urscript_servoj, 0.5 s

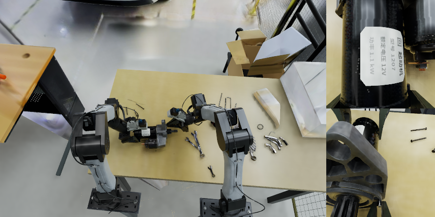R joints 16 126 75 -23 -61 -72, 363 27 45, -11 87 -47, 99 13 1, 7. L joints 10 107 58 -44 35 95, 304 182 29, 5 -58 -81, -100 -9 0, 73. Camera -109 30 918, 54 3 -84, 8 -100 1
servoj([0.2812, 2.1960, 1.3153, -0.4055, -1.0588, -1.2559]) # right
rq_move(235) # right
servoj([0.1664, 1.8644, 1.0123, -0.7693, 0.6164, 1.6609]) # left
rq_move(53) # left

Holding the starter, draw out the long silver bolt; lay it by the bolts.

servoj([0.1127, 2.1774, 1.3256, -0.6533, -1.0705, -1.5194]) # right
rq_move(255) # right
servoj([0.1182, 1.8473, 0.9992, -0.7434, 0.5043, 1.5949]) # left
rq_move(166) # left
